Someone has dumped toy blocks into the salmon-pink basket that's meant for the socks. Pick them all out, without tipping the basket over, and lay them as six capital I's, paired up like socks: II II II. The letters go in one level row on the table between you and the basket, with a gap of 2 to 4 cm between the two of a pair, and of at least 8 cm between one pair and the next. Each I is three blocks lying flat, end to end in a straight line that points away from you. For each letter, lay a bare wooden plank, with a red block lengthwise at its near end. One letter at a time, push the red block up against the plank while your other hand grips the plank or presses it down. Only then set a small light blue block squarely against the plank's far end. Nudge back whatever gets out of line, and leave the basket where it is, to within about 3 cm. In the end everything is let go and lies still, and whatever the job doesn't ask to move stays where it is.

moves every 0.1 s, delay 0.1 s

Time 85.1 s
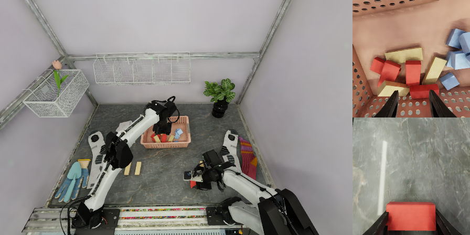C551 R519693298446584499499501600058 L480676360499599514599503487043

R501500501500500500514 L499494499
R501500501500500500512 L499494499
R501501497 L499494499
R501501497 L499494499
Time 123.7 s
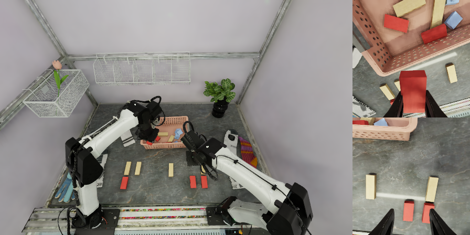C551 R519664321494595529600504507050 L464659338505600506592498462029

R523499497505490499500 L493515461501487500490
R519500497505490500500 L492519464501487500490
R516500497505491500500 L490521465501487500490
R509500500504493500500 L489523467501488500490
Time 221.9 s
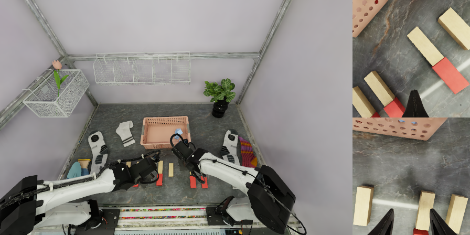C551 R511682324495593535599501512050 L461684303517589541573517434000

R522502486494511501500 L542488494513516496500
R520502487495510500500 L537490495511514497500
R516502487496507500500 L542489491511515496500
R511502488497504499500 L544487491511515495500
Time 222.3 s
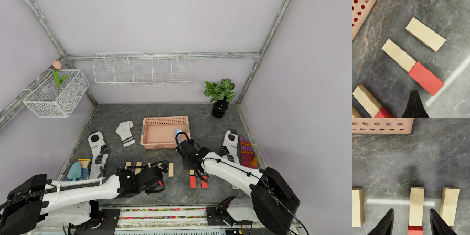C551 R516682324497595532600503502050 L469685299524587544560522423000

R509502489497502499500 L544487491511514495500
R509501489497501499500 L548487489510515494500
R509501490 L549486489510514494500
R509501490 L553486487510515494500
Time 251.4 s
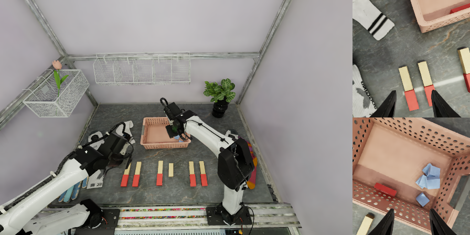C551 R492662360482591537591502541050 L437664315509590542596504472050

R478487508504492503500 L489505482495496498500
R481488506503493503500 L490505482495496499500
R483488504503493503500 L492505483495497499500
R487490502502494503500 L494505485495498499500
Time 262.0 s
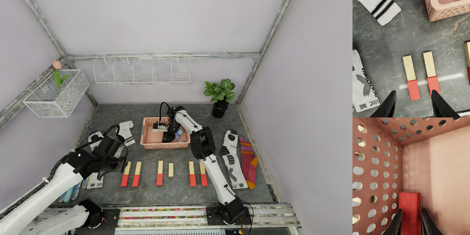C551 R475689354447573457500550586028 L432665310507592538598501479050

R500481505506500502500
R503475510508500504500
R506469514510500506500
R508465517511500507500
R514458517513502505522
R518453516513504503522
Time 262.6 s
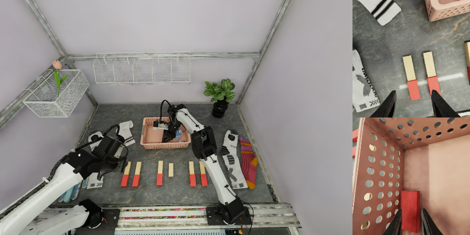C551 R476684357445574461498546589033 L432665310507592538598501479050

R522447507512508498512
R523447500511512492500
R520459497508512490500
R522467493507515488500 L507493508498499499530
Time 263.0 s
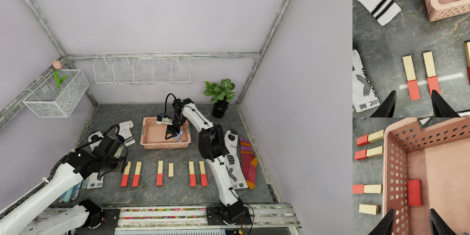C551 R482670357443577471505539592050 L432665310507592538598501479050

R525474489505518485500 L513487515496499498530
R528480483503520484500 L522481524494498497516
R526477487505521485500 L528477530493498496500
R521479490506518487500 L526481526493497497500
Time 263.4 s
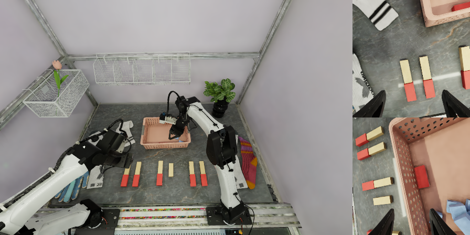C551 R489663352450584479524537590050 L436662315508594534598499480079

R520484489506518488500 L527486525491497497500
R520488487506518489500 L527489524490497497500
R522490485505518489500 L528491526490497497500
R522488487507518490500 L530495526489496498500
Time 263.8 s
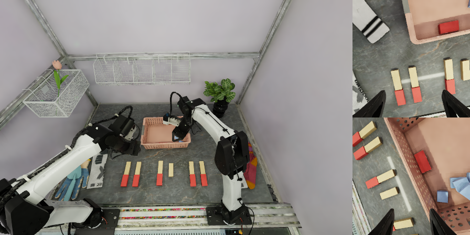C551 R495659346457589487542533585050 L446656325510596528598495482079

R522488488508519491500 L531499525489496498500
R523491487508519491500 L530502525488496498500
R523493487508519491500 L529508524488496498500
R524494488508519492500 L529511524487495498500
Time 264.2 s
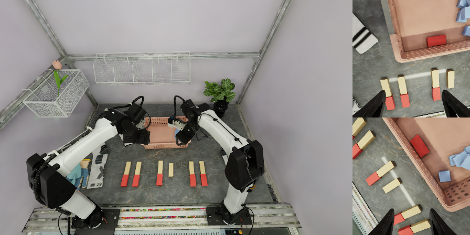C551 R501657340462592494556528578050 L455655334511597521599492485079

R524496488508519492500 L529514522487495499500
R525497488509520493500 L529520520487495499500
R525498488510520493500 L528524518487495499500
R524499489510520494500 L525525515487496499500
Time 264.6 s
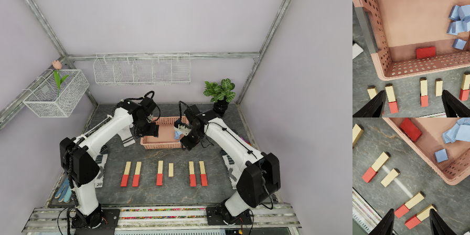C551 R509657332470595503571520567050 L466658345513598512599488491079

R527501489511522494500 L524529514487495500500
R530503487512524494500 L524532512486495500500
R524503492511520495500 L517526505488496500500
R525503494512520496500 L513526501489496501500
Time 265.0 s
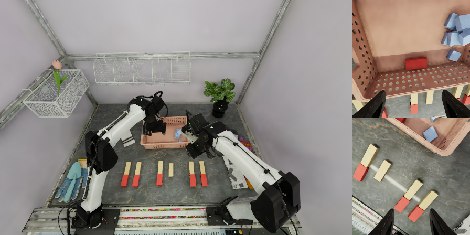C551 R517658325477596512583513554050 L475666353515599504599485496079

R524505497512521497500 L510524498490497501500
R523507496511519497500 L510520500492497501500
R520504498511517497500 L506517499493498501500
R517503501511515498500 L502513496494498501500
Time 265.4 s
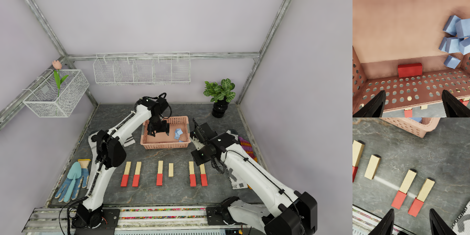C551 R523660320481596519590509542050 L478670355515599499599485499079

R516504502510514498500 L499508495495499501500
R515503503510513498500 L499506496496499501500
R510500506509510498500 L499506496496499501500
R508500507509508498500 L499506497496499501500
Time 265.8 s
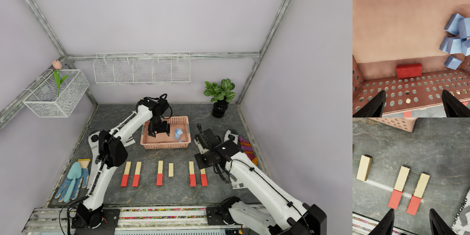C551 R527662318485596526595507530050 L479671354515599497599485500079

R508501506508508498500 L499506497496499501500
R510502505508508498500 L499507497497499501500
R510502504509508499500 L499508497496499501500
R510501505509508499500 L499509497496499501500
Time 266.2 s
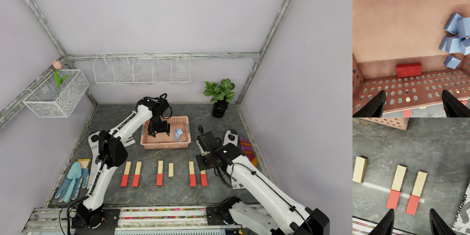C551 R529664317487595528597506526050 L479671354515599497599485500079

R508500506508507499500 L498508497496500501500
R506498508508505498500 L499508498497500501500
R504498509507504498500 L499508498497500501500
R504499509507503498500 L499508498497499501500
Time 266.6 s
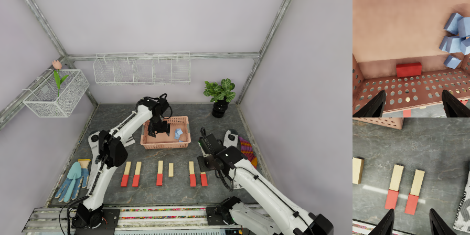C551 R531664316488595530597505522050 L479671354516599497599484500079

R504498509507503499500 L498509497496500501500
R504498508507503499500 L498509497496500502500
R504498508507503498500 L498508497496500502500
R504498508506503498500 L498508498497499501500
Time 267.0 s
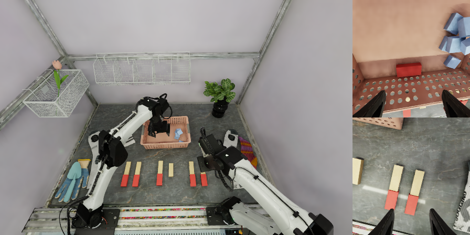C551 R531664316488595530597505522050 L479671354516599497599484500079

R504498508506503498500 L499509498497500501500
R503498508506502498500 L498510497496500502500
R503498508506502498500 L498509497496500502500
R503498508506502498500 L498508497497500501500
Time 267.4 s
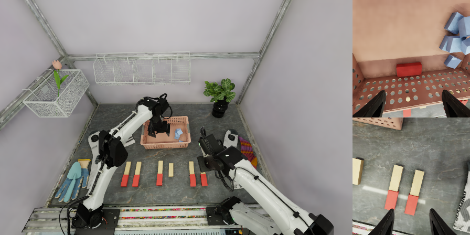C551 R531664316488595530598505522050 L479671354515599496599485500079

R503498508506502498500 L499508498497500501500
R503498508506502498500 L499509498497500501500
R503499507505502499500 L498508497497500501500
R503499506504502499500 L498508498497500501500
R502499504503502500500 L498508498497499501500
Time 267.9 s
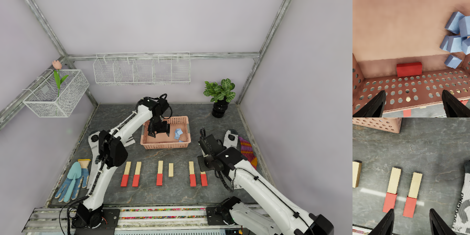C551 R531664317490594533598503521050 L479671354515599496599485500079

R501499503 L499507498497499501500
L499507498497500501500
L499507498497500501500
L499507498497500501500
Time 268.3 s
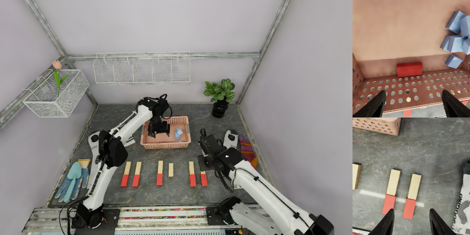C551 R531664318490593535598503520050 L479671354515599496599485500079

L499507498497500501500
L499507499
L499506499
L499506499
L498504499
L499504499
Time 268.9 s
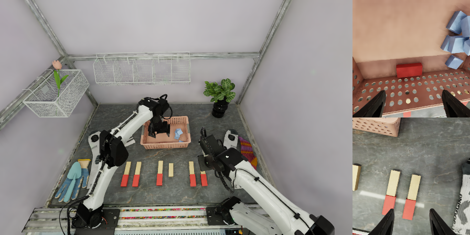C551 R531664318490593536598503519050 L479672354515599495599485501079

L499504499
L499504499
L500513498496499504500
L501521497494499507500
L501531495492499509500
L499536491490499511500
L496529490492499510500
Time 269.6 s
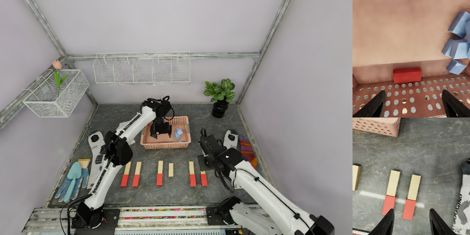C551 R531664318490593536598503519050 L481677355512599491599488501079

L494522493495499508500
L493517493497499506500
L494516495498499504500
L496513498
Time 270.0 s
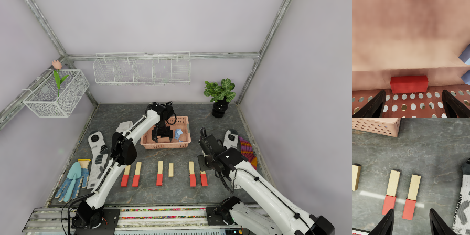C551 R531664318490593536598503519050 L481686352506599484600494502079

L499502503503499501500
L500497504504500500500
L500497504504500500500
L499498502503500500500
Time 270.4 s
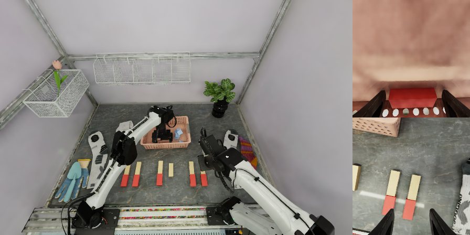C551 R531664318490593536598503519050 L480691352505598483600496502079

L499499502503500500500
hold
hold
hold
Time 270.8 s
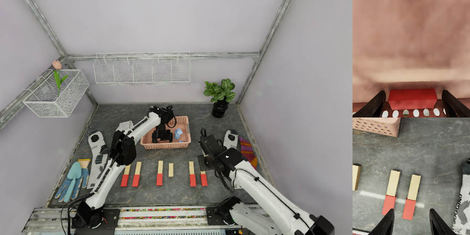C551 R531664318490593536598503519050 L480691352505598483600495502079

hold
hold
hold
hold
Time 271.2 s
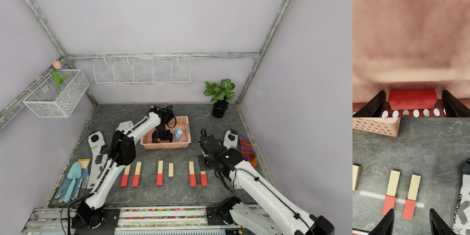C551 R531664318490593536598503519050 L480691351505599484600495502079

hold
hold
L499499500501500501460
L499499500501500501460
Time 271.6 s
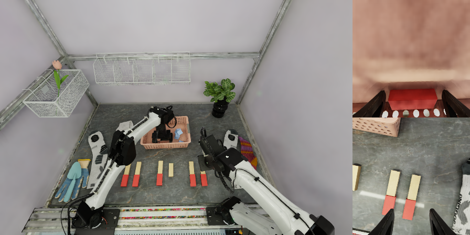C551 R531664318490593536598503519050 L480691351505599484600495502079

L501499500500499500460
L502498500500499499460
L502498500500500499460
L502498501500500499460
